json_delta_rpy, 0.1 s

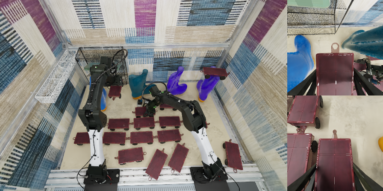R 415 54 40, -3 64 -77, 100 5 0, 75. L 516 239 242, 45 -19 -87, -10 -98 16, 75. Camera -114 57 879, 63 0 -78, -2 -100 -2

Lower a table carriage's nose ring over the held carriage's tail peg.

{"right": {"grip": 0.69}, "left": {"position": {"x": -6.9, "y": -2.3, "z": -20.0}, "rotation": {"roll": 0.4, "pitch": 1.2, "yaw": -7.3}, "grip": 0.75}}
